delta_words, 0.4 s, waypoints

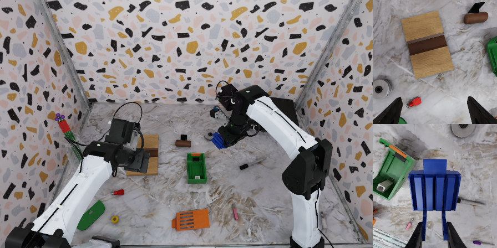R 179 663 502, -5 100 8, 79 -1 61, 30. L -166 681 425, 9 86 51, 99 0 -17, 88. Camera 848, 2 75 66, 100 -3 0

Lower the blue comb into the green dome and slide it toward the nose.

R left 120 down 13 near 37 tipnear 1 cw 31 tipleft 4 close 30 L right 0 open 1
